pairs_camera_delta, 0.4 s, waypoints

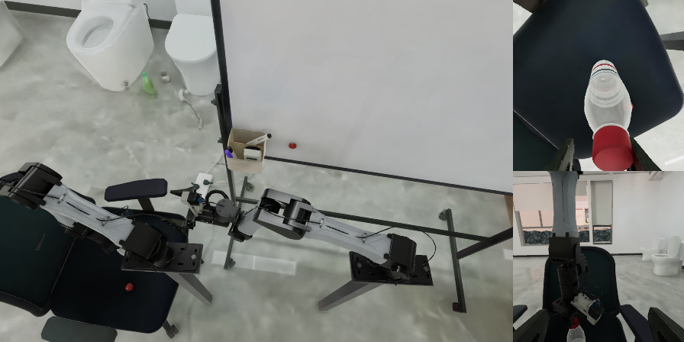R -271 109 958, -97 -23 -10, 15 -85 50, 92. L -517 259 1126, 3 44 90, 74 59 -32, 47. Camera 1799, 0 -49 -87

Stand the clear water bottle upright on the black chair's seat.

R: position x=+0 y=+0 z=+0 grip=+1 | L: position x=-4 y=-8 z=-8 rotation rx=+0.7 ry=-0.5 rz=+0.2 grip=+45
